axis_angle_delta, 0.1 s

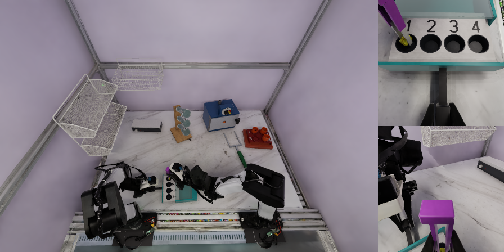R 191 143 115, 39 88 -25, 91 -41 0, 16. L 142 239 29, 5 -68 -73, -100 -7 0, 14. Camera -120 54 882, 63 -1 -78, -1 -100 1

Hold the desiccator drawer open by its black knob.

right position: 0.0 0.1 -0.4; rotation: 0.63 -0.72 0.30 0.9; gripper: 1.3
left position: 0.0 0.0 0.0; gripper: 0.8
